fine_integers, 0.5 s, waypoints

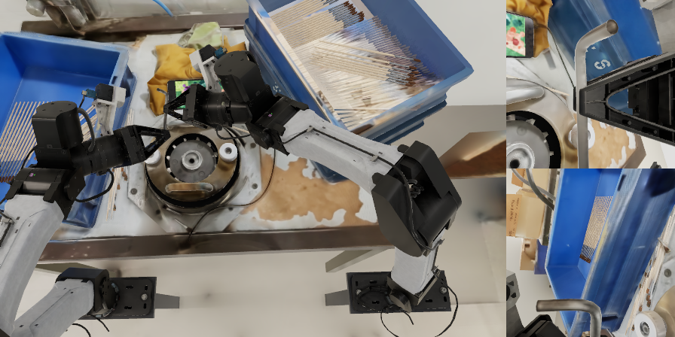R 336 149 203, 20 91 -38, 19 -41 -89, 5. L 285 168 191, 47 -76 -45, -23 -60 76, 28. Camera -28 0 877, 34 -1 -94, -2 -100 0
33640,14896,20329,-19687,-567,-3223,533,28478,16767,19135,21096,187,6774,2794

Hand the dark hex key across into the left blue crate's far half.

33662,14895,20343,-19681,-578,-3231,0,29223,16623,19348,20960,370,7061,0
